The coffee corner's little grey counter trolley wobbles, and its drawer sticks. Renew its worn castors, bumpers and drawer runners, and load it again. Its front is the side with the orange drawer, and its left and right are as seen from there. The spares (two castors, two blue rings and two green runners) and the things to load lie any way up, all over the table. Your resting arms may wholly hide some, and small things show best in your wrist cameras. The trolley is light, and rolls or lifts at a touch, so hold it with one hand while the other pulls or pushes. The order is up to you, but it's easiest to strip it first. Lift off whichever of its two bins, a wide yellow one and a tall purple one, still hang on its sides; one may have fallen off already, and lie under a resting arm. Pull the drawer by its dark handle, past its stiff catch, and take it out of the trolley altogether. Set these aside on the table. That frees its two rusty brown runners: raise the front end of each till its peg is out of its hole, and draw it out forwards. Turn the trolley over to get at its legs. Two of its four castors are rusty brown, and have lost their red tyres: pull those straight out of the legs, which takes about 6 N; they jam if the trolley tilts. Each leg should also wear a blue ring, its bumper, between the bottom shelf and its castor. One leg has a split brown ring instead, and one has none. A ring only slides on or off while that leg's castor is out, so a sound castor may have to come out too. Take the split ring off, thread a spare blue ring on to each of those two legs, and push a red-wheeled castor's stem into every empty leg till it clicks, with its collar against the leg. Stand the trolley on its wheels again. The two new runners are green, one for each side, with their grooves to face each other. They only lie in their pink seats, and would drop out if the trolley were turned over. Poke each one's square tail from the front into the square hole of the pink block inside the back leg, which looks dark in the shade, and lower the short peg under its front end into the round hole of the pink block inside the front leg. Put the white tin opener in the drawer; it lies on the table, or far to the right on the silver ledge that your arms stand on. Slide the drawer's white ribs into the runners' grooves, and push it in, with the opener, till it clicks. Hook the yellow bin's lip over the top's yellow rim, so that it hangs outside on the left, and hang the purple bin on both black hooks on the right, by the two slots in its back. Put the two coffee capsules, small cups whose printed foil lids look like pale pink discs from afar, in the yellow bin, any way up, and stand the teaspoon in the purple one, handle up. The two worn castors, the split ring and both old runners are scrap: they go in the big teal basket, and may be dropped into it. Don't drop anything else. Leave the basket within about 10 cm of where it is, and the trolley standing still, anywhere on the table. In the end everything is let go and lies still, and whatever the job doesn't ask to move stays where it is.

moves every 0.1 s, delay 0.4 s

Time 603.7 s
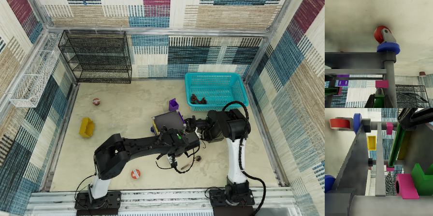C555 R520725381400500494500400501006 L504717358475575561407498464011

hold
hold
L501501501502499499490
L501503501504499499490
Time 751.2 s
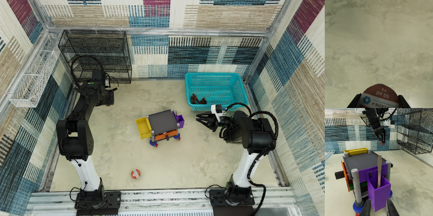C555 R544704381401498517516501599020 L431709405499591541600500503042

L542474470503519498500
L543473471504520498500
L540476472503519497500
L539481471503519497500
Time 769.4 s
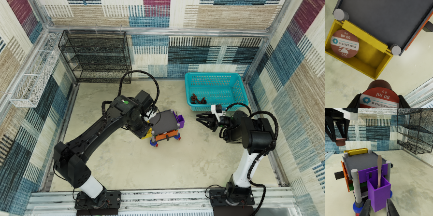C555 R544704381401498517516501599020 L477697356511599512577499436042

L505499517503502498500
L506500516503502498500
L506498513503502498500
L506497511503502498500
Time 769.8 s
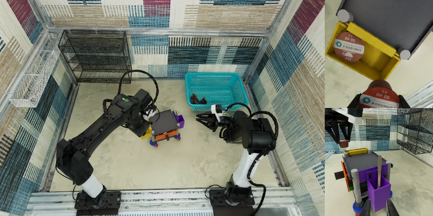C555 R544704381401498517516501599020 L476699358511599511577498436042

L506496509503502498500
L506496508502502498500
L506496508502501498500
L505496508502501498500
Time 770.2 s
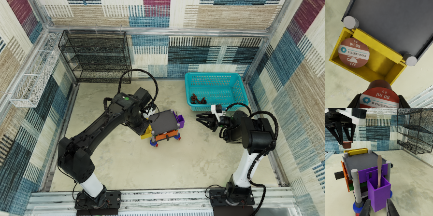C555 R544704381401498517516501599020 L476699360511599511577499436042

L504498506
L502499503
L502500502
hold
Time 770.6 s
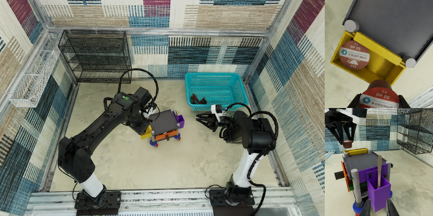C555 R544704381401498517516501599020 L477699361512598512576498436042

hold
hold
hold
hold
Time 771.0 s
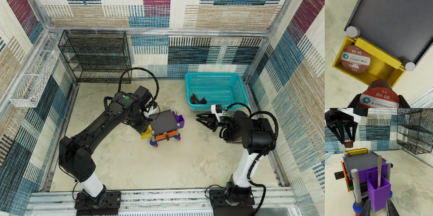C555 R544704381401498517517501599020 L478699362513598513576498435042

L504504501500501500500
L507507503
L509510504500501499500
L507509503
L506509500
L503510498
L502514496
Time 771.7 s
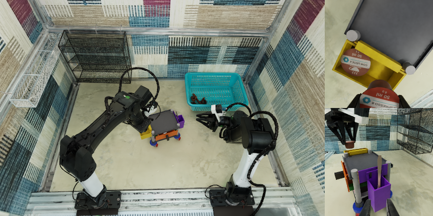C555 R544704381401498517517501599020 L479700363513598513576498435042

L501517495
L501517494
L501513495
L501510495
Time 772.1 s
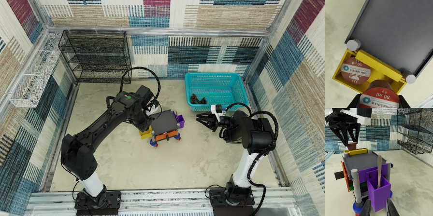C555 R544704381401498517517501599020 L480701365515598515576498435042

L501508495
L500508494
L500508493
L499507494
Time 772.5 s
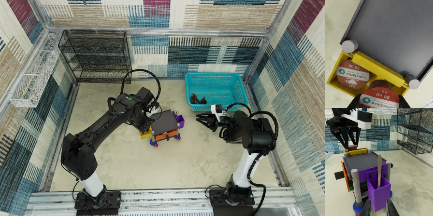C555 R544704381401498517517501599020 L480703365515598515576498435042

L499503496
L499501499
hold
hold
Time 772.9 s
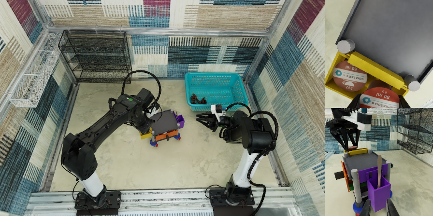C555 R544704381401498517517501599020 L480705364514598513575498434042

L500499500500500500514
L500499500500500500510
L500499500500500500505
hold
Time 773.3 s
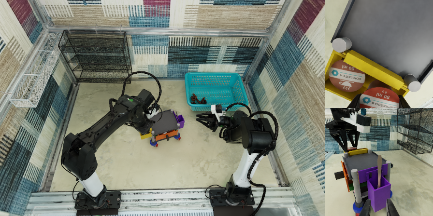C555 R544704381401498517517501599020 L480705364514598513575498434042

hold
hold
hold
L500488499
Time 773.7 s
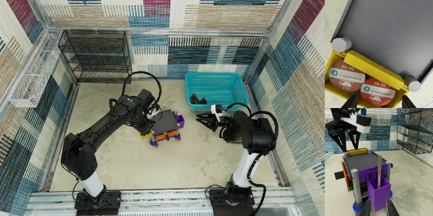C555 R544704381401498517517501599020 L480705364514598513575498434052

L499477499
L496466497
L492462494
L481468482
L472471471
L466469464
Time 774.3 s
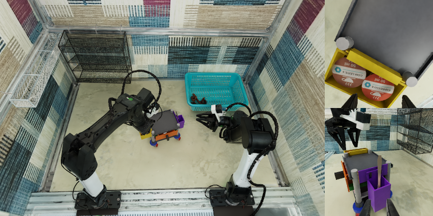C555 R544704381401498517517501599020 L480700364515598514575498434052

L463465462
L472475472
L483487483
L492497492
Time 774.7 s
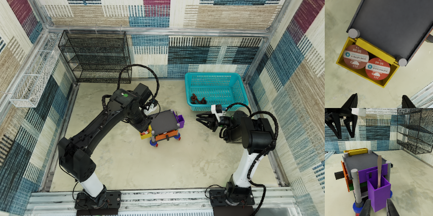C555 R544704381401498517516501599020 L476691359515598513576497435052

L496499497
L497498499
L497498499
L497498500
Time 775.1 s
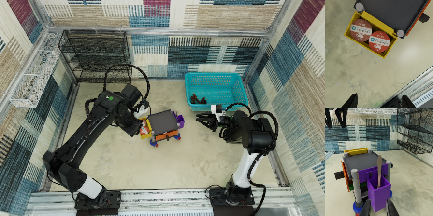C555 R544704381401498517517501599020 L470685352515598513576497435052

L498498500
L500498501
L501498501
hold
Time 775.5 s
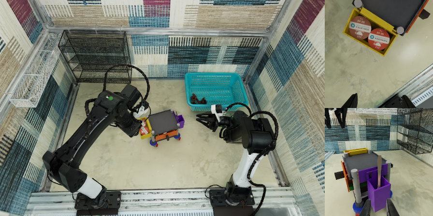C555 R544704381401498517517501599020 L469685352514598512575497434052

hold
hold
hold
hold
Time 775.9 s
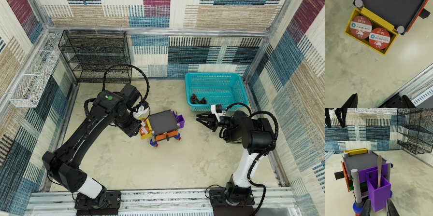C555 R544704381401498517517501599020 L469685352514598513575498434052

hold
hold
hold
hold
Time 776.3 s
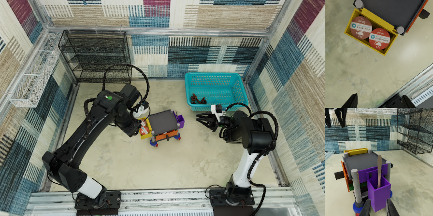C555 R544704381401498517517501599020 L469685352514598513575498434052

hold
hold
hold
hold
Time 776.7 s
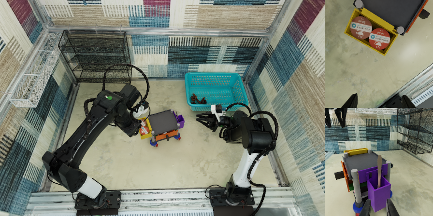C555 R544704381401498517517501599020 L469685352514598513575498434052

hold
hold
hold
hold
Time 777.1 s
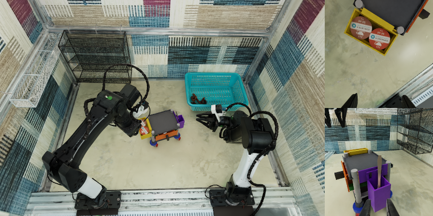C555 R544704381401498517517501599020 L469685352514598513575498434052

done
